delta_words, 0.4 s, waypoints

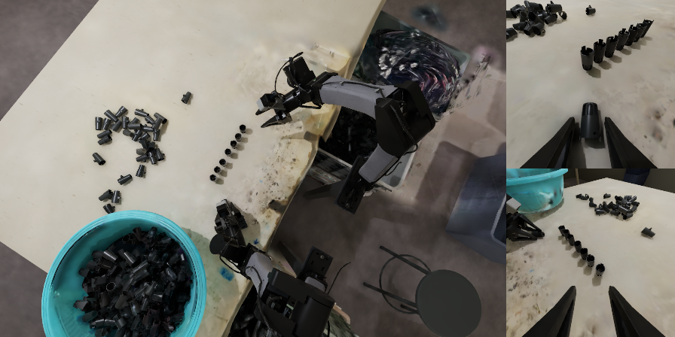R 32 738 306, -80 51 -32, -36 1 93, 46. L -95 834 4, -30 55 78, 93 0 37, 43. Camera 848, 0 98 18, 100 0 0

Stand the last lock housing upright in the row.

R right 0 tipaway 0 open 1 L left 3 up 1 away 1 tipaway 0 close 2
